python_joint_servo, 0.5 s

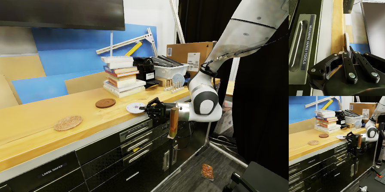R joints -35 23 21 -138 115 107 -77, 591 80 346, 70 72 0, 0 0 100, 9. Camera 158 338 626, 78 -50 -38, -55 -83 -4
arm.servo_j([-0.614, 0.401, 0.371, -2.408, 2.014, 1.865, -1.349])
arm.gripper.move(0.009)

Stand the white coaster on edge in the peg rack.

arm.servo_j([-0.608, 0.273, 0.374, -2.344, 1.822, 1.973, -1.171])
arm.gripper.move(0.000)
